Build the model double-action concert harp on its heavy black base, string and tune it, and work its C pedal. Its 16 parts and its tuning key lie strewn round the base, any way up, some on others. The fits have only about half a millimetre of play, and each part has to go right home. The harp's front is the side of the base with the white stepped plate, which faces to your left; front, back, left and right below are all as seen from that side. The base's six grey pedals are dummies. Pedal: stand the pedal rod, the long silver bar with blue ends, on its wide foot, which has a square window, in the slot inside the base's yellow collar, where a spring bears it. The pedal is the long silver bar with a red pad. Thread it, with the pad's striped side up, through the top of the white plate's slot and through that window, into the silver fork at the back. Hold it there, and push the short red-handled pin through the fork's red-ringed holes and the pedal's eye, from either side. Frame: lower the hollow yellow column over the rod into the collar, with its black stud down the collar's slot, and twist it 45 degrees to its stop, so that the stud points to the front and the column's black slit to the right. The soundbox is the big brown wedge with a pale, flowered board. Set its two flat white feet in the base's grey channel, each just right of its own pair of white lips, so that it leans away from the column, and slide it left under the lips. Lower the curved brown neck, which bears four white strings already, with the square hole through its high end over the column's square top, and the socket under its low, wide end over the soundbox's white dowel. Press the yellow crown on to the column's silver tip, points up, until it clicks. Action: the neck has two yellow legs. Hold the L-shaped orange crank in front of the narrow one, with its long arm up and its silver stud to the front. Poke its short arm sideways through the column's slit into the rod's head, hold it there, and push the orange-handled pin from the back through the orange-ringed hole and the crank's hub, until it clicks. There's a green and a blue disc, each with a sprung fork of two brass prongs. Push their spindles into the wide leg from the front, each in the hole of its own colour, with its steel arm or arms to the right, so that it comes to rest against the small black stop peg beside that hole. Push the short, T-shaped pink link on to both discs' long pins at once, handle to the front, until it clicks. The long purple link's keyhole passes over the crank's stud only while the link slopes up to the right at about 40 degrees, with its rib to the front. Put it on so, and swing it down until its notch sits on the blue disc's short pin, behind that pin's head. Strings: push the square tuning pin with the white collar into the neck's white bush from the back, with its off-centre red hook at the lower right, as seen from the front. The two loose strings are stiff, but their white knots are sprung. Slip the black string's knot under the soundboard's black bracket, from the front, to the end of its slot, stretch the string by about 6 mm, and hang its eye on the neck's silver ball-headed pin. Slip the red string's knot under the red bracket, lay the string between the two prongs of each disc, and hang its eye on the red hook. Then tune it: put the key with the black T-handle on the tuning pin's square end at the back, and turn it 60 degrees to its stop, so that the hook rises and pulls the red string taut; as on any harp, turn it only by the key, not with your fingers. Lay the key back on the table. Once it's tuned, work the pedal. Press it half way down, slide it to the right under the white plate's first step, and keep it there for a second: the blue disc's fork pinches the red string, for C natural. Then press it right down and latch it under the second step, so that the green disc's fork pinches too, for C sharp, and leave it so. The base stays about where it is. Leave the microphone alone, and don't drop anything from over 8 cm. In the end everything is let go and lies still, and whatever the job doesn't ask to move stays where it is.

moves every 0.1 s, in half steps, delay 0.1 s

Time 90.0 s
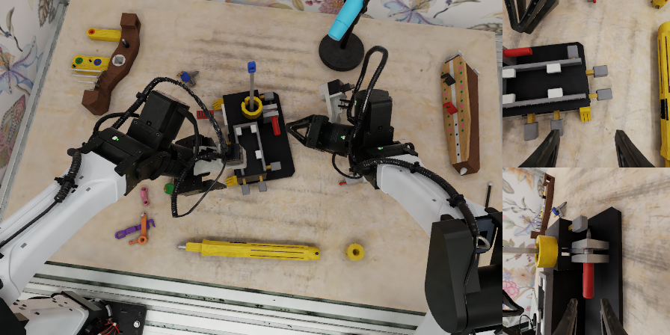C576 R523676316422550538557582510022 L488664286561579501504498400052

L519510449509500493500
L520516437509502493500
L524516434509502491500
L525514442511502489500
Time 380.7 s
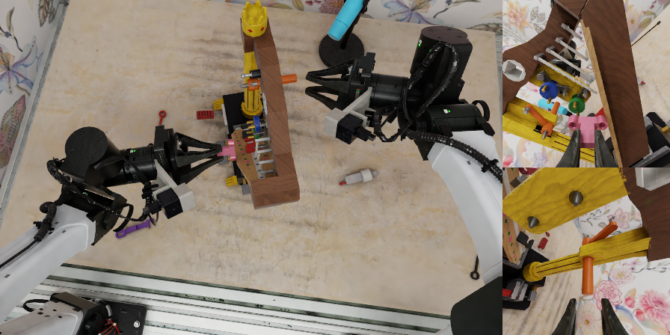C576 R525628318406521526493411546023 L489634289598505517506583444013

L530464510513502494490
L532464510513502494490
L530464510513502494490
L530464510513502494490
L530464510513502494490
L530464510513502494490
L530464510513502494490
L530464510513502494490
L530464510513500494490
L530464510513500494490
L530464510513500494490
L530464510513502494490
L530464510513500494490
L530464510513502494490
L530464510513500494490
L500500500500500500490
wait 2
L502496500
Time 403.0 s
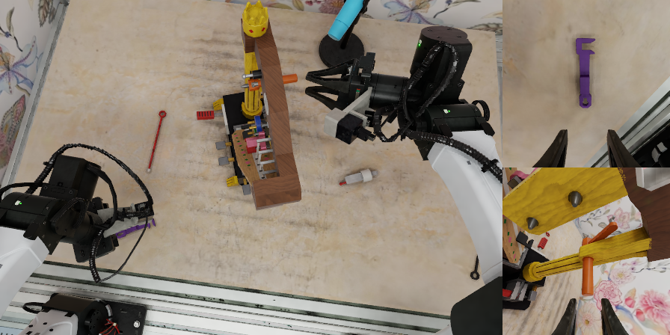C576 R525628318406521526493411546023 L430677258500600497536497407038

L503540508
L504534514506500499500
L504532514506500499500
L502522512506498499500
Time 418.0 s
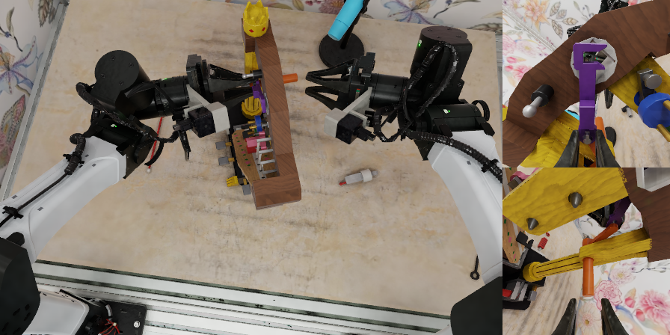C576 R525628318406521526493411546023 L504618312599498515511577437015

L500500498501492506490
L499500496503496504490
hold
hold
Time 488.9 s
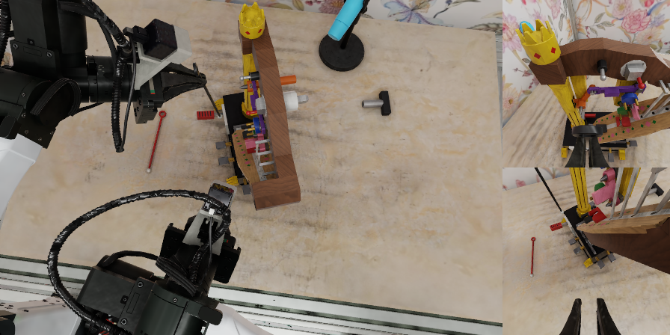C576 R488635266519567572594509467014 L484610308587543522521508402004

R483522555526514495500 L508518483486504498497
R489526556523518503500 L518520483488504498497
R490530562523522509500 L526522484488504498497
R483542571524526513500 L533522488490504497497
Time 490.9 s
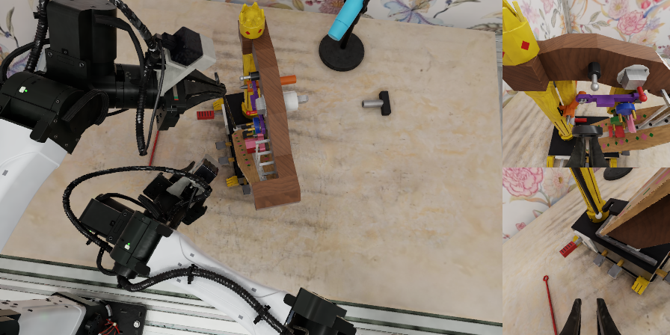C576 R476658290530553579574540446014 L491615307588543518520501402004

R511508511
R513508510501504494500
R515508508501504494500
R513508508501502494500
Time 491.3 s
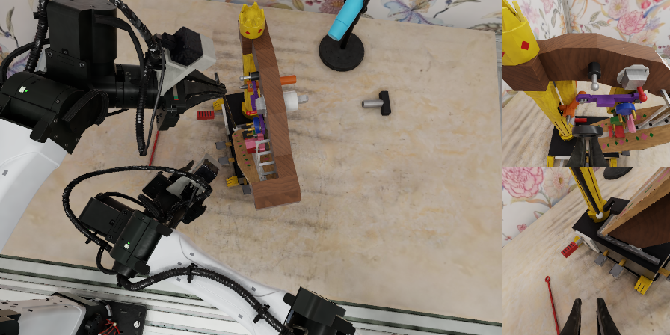C576 R476659290530553579573541445014 L491615307588543518520501402004

R511504505
R506504501
hold
hold
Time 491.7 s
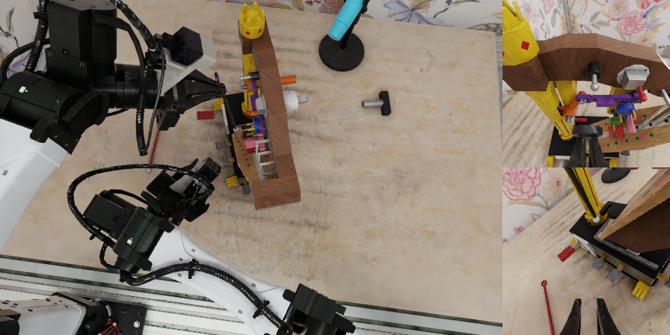C576 R477659291532552579573540444014 L491615307588543518519501402004

hold
hold
R498496500
R498494500
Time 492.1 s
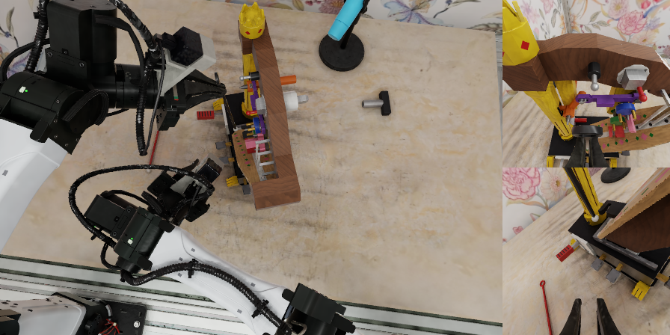C576 R477660291532552579573539444014 L491615307588543518519501402004

R498494498
R500494500 L502504498
R500494500 L504506497
R500496500 L506508499
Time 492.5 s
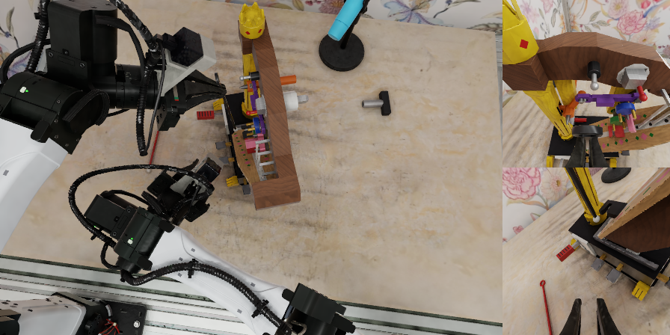C576 R477660291532552579574539445014 L491615307588544517519500402004

R500496498 L508504501
R500496500 L506504501
R500496500 L506504503
R500496500 L504500503
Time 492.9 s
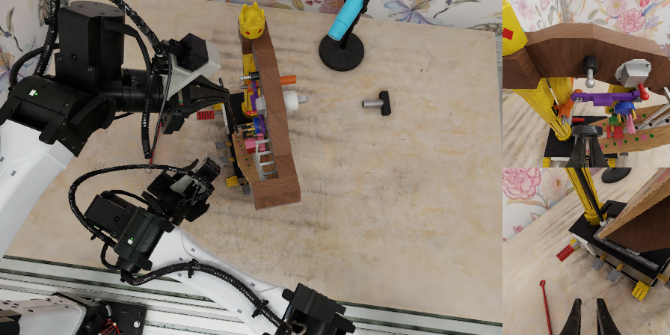C576 R477660291532552579574539445014 L493617306588544516519499402004

R500496500 L503494504
R500496500 L501494504
R500496500 L498494502
R500496500 L498496502
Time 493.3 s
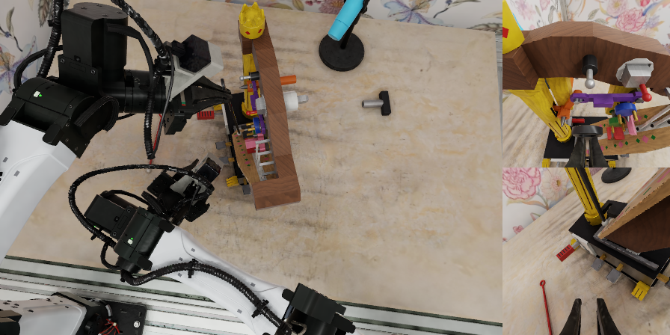C576 R477660291532552579574539445014 L493618306588544517519500402004

L498496502
R500496500 L498496500
L498494500
L500496500
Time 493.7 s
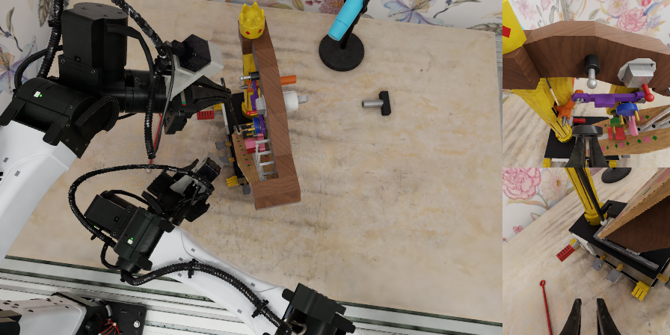C576 R477660291532551579574539445014 L493618307588544518519500402004

L500496500
L500496500
L500496498
L500496498
L500496498
L500496498
L500496498
L500496498
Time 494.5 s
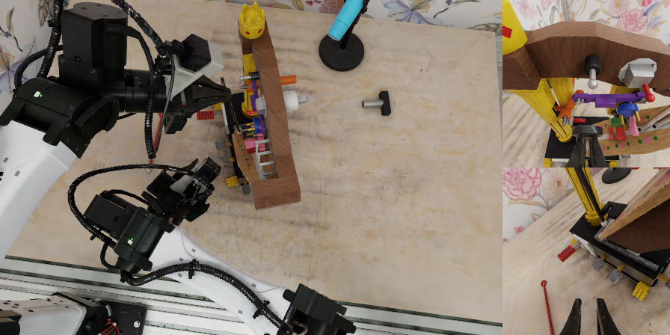C576 R477659291532551580573540445014 L493618307588544518519500402004

hold
L504496499
L508496501
L514496500
L516496502
L513496504
L507498507
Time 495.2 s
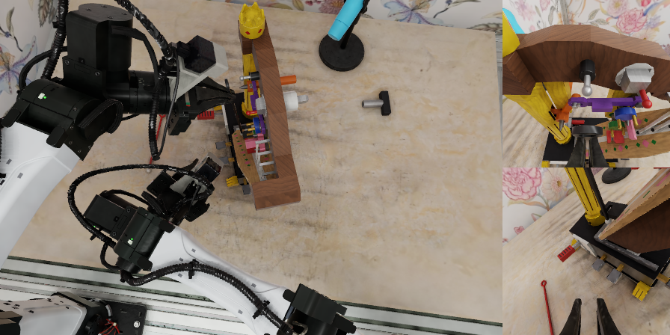C576 R477659291532551580573540445014 L495618306588544517519500402004

L505498505
L505498505
L505498505
L505498505
L505498505
L505498505
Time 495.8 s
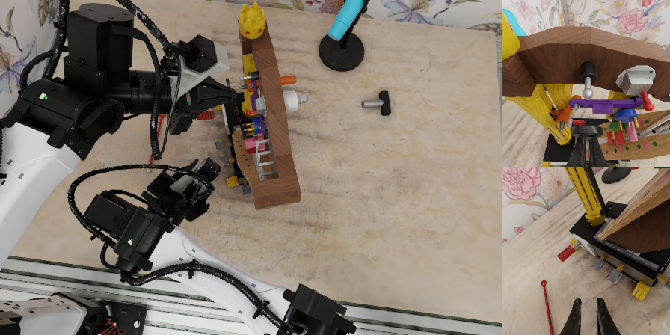C576 R477659291532551580573539445014 L495617306588544518520501402004

L503500504
L503504504
L501502504
L500502502
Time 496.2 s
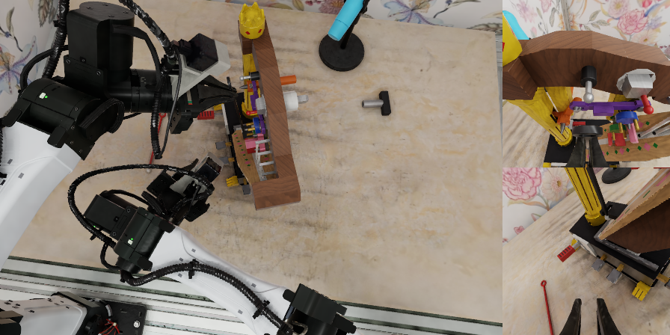C576 R477659291532551580573539445014 L495617307588544518520501402004

hold
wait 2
L504502501
L508502503
L512502502
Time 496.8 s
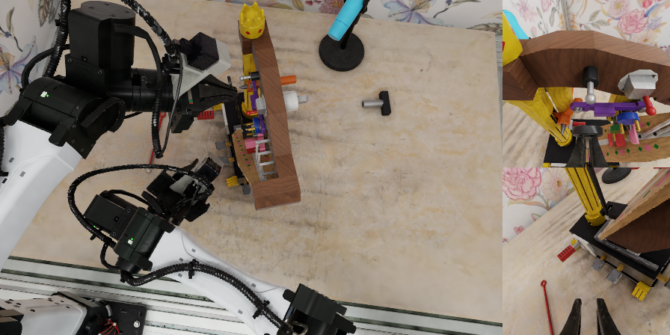C576 R477659291532551580573539445014 L496617307588544518520500402004

L515500504
L510498503
L506498503
hold
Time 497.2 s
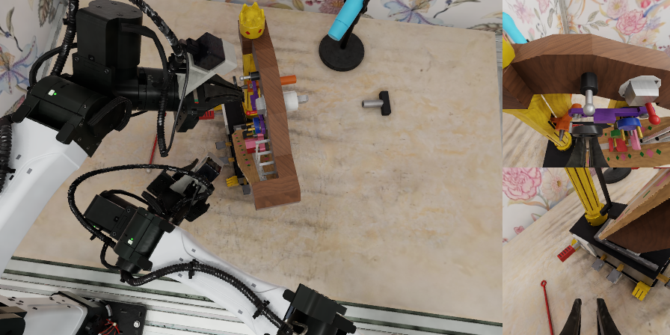C576 R477659291532551580573539445014 L497617307589543517518501402004

hold
L502498502
L504496501
L504494501
L504492499500498502497
L504490499
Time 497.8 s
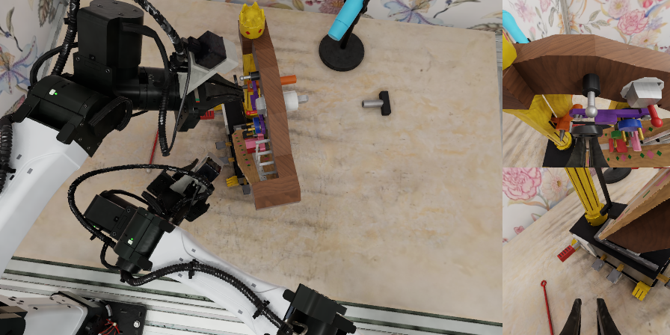C576 R477659291532551580573539445014 L498617307588544518520500402004

L504490499
L504490499502500502497
L504490497
L502490498
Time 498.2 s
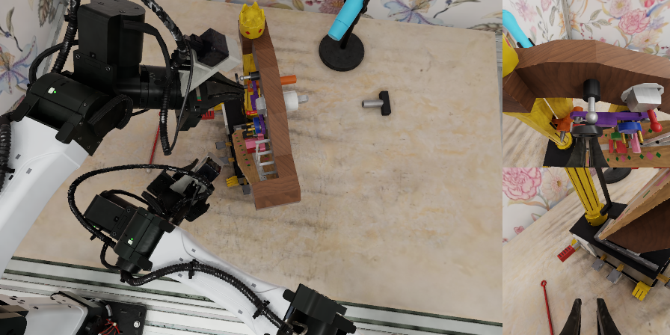C576 R477659291532551580573539445014 L498616308587545518520500402004

L502490498
L502492498
L500492498
L500492498
L500492498
L500492498
L500492498
L500492498
L500494498
L500494498
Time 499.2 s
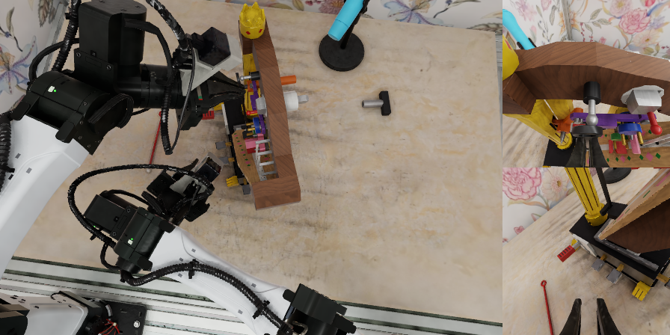C576 R477659291532551580573539445014 L498616307587545518520500402004

L500494498
L500494498
L500494498
L500494498
L500494498
L500494498
L500494498
L500494498
L500492498
L499488496504502499497
L499488496
L499490496
L500492498
L500494498
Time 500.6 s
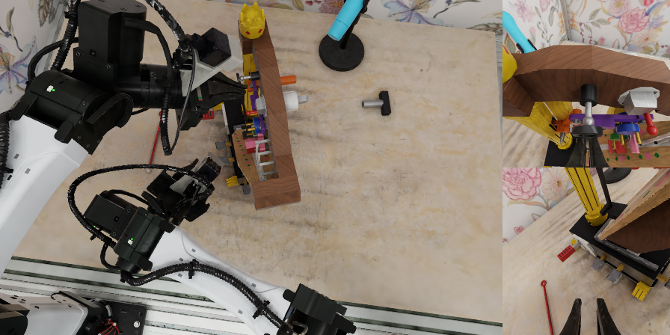C576 R477659291532551580573539445014 L498616307587546518520501402004

L500494498
L500492498
L498494498
L500494498
L500496500
hold
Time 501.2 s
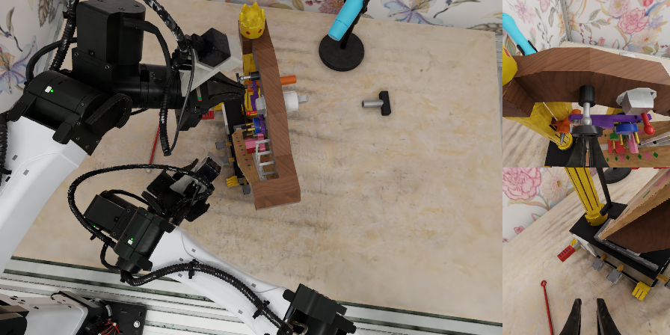C576 R477659291532551580573539445014 L498615307587545518519502402004

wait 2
L498500502
L498502502
L500500502500500500497
L502502502
L502502502498500502497
L504502503
L504502503
L506506503499500504497
L509508505
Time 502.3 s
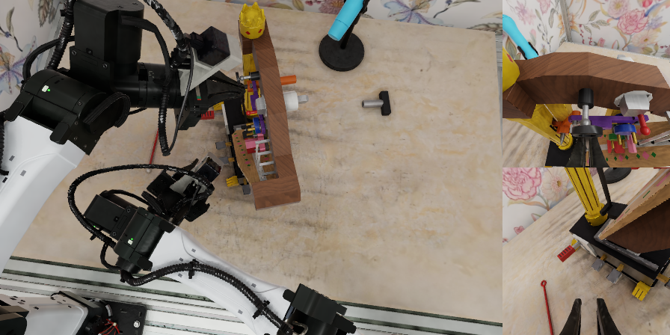C576 R477659291532551580573539445014 L498614307587545518519502402004

L509510507497498506497
L507512507497498504497
L507514509
L505514509
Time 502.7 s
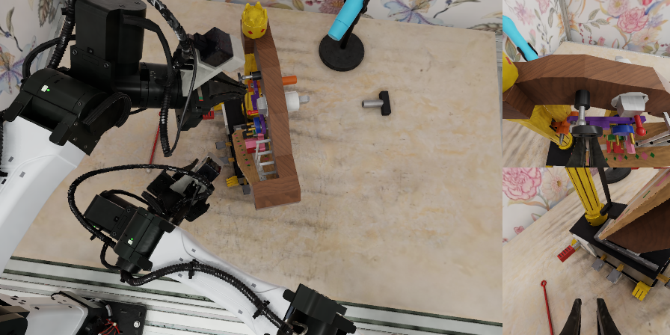C576 R477659291532551580573539445014 L499613306587546518519503402004

L505514509
L505514507
L503512508
L503508506
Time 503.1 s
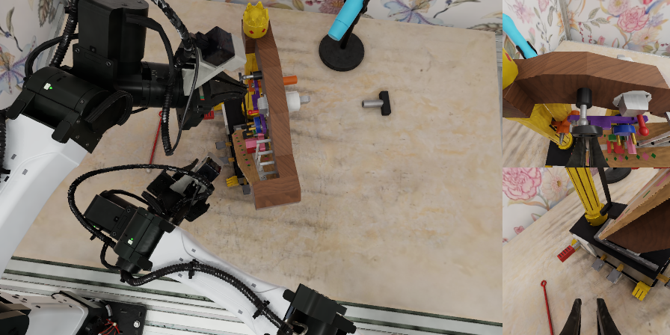C576 R477659291532551580573539445014 L499614307586547518519502402004

L503506506
L503504504
hold
hold
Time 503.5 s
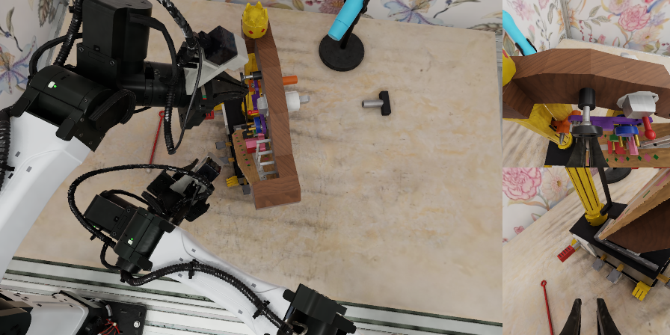C576 R477659291532551580573539445014 L499615307586548518520501402004

hold
L500500502
L500502502
hold
L502502502500500502497
L504502503
L504502503499500504497
L504500501
L506500501
L504502499501500504497
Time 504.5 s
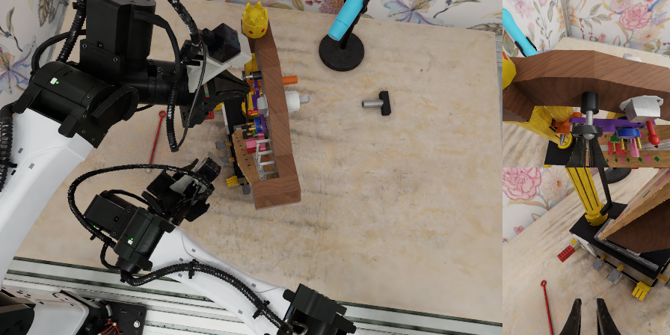C576 R477659291532551580573539445014 L500615308585549518520501402003

L506500499
L506500501501502504497
L506500501
hold
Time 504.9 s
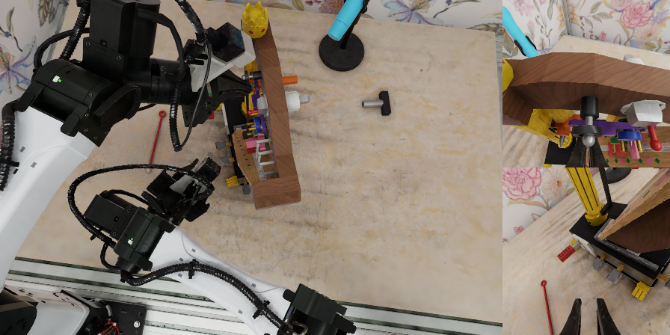C576 R477659291532551580573539445014 L501615308584551518520500402003

hold
hold
hold
L502500498
L501502496502502502497
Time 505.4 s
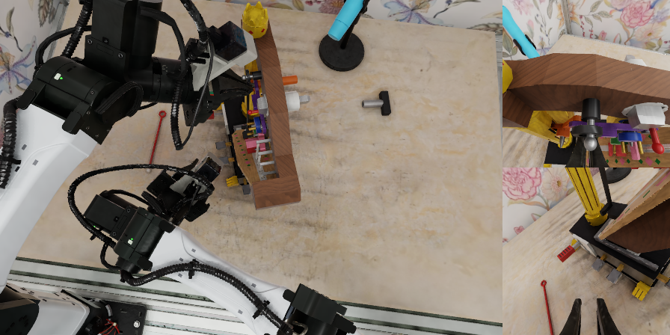C576 R477659291532551580573539445014 L501615308584551518520500402003

L501502496
L501502496
L499502496502500502514
L500502498502500500511
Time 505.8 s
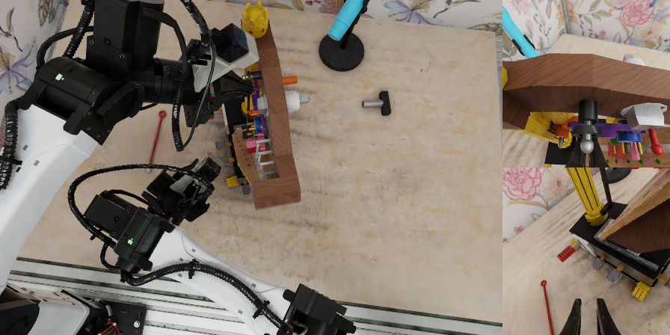C576 R477659291532551580573539445014 L501615308584551517520501402004

L498502498502500500508
L491514491492498503500
L489518489491498505500
L489518489491498505500
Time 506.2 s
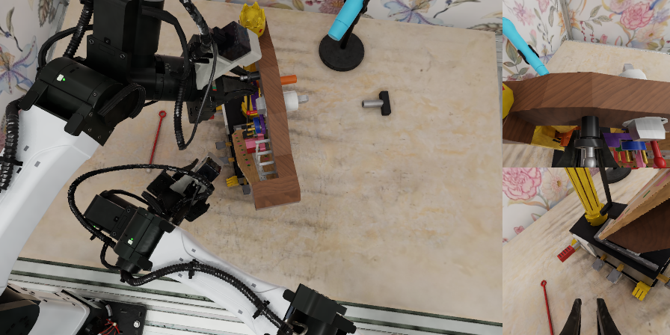C576 R477659291532551580573539445014 L503613309585549519519506402014

L478512489491496505500
L468506490491496505500
L456494488492498503500
L446484487494498503500
L444476487
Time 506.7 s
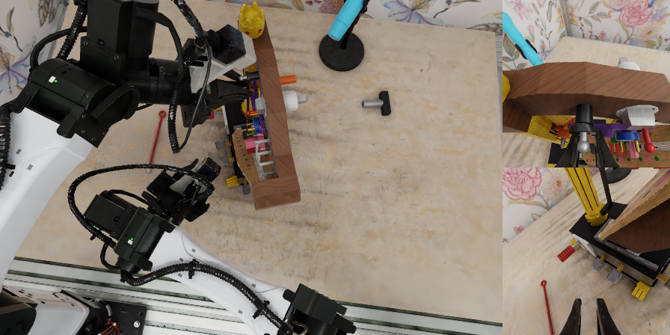C576 R477659291532551580573539445014 L499614307584551519519504402014

L449472483
L470476484
L482486486
L490492489
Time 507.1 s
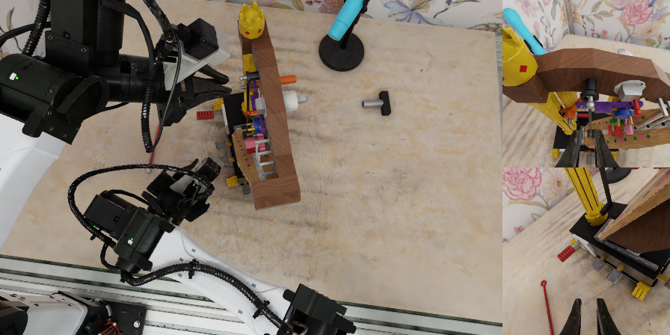C576 R477659291532551580573539445014 L493611306584551519520504402014

L493494493
L493494495
L494492497
L496492497
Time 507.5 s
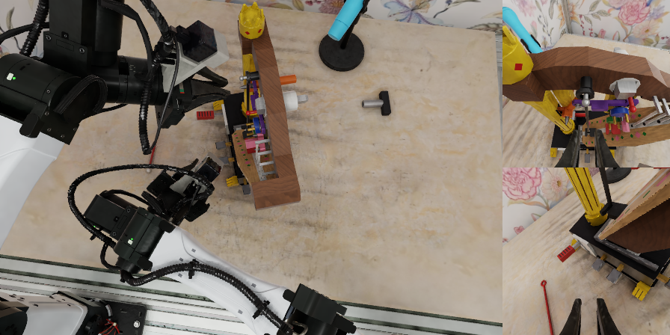C576 R477659291532551580573539445014 L492611305584552518519503402014

L496494499
hold
hold
hold
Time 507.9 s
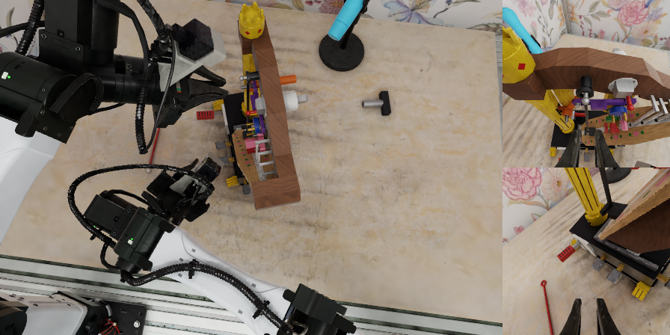C576 R477659291532551580573539445014 L492610305584552518519502402014

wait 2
L514506502
L527512505498500498500
L527512506
L532520510
L534528512
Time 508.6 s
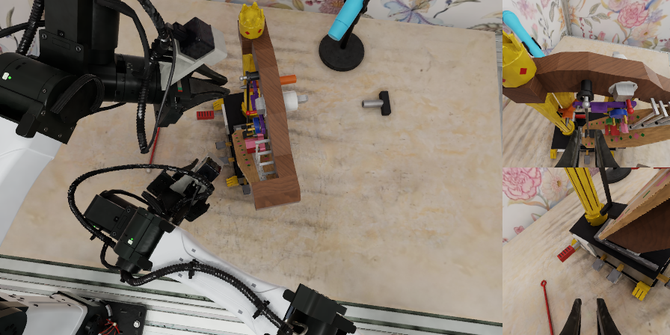C576 R477659291532551580573539445014 L493609305584550518519503402014

L530530512
L528538516494496503500
L527544519493496505500
L529550518493496505500
